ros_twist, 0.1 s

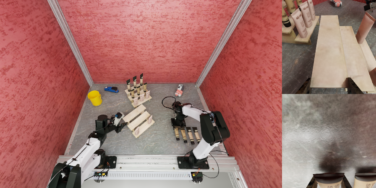R 235 -238 22, -17 1 -99, -4 -100 -1, 34. L 251 166 118, 59 -68 -43, -75 -66 0, 51. Camera -120 50 894, 63 -1 -78, 0 -100 1

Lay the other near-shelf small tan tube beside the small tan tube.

right_twist: {linear: {x: -0.004, y: -0.002, z: 0.002}, angular: {x: -0.02, y: 0.01, z: 0.02}}
right_gripper: {position: 0.024}
left_twist: {linear: {x: 0.000, y: 0.000, z: 0.000}, angular: {x: 0.00, y: 0.00, z: 0.00}}
left_gripper: {position: 0.044}
